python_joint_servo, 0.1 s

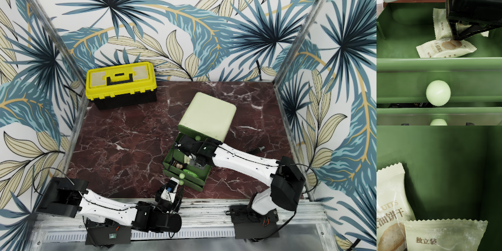R joints 56 88 66 -55 23 -12, 231 -82 124, 43 -5 -90, 82 -41 41, 36. L joints -100 78 27 1 -65 -46, 103 21 113, 83 -43 -36, -46 -89 0, 43. Camera -111 -10 962, 50 -2 -86, -3 -100 1
right.servo_j([0.979, 1.533, 1.148, -0.954, 0.406, -0.208])
right.gripper.move(0.036)
left.servo_j([-1.742, 1.358, 0.478, 0.009, -1.128, -0.809])
left.gripper.move(0.043)

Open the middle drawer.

right.servo_j([0.973, 1.538, 1.141, -0.961, 0.419, -0.216])
right.gripper.move(0.051)
left.servo_j([-1.742, 1.359, 0.478, 0.008, -1.128, -0.810])
